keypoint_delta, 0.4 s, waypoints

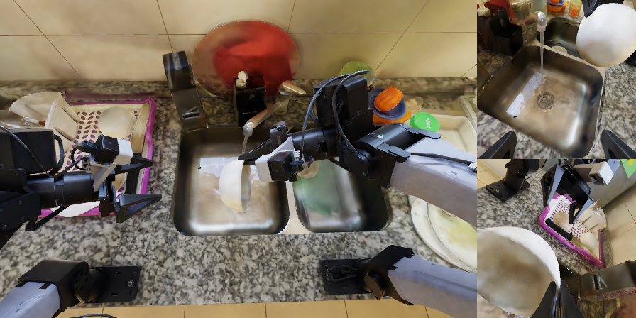R 18 369 169, -93 36 -6, -27 -58 76, 4. L -175 409 139, 83 48 29, 40 -15 -90, 85. Camera 710, 1 91 42, 100 -1 0

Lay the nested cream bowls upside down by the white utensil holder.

R465458511488449481492447467 L517495497512452471542440495
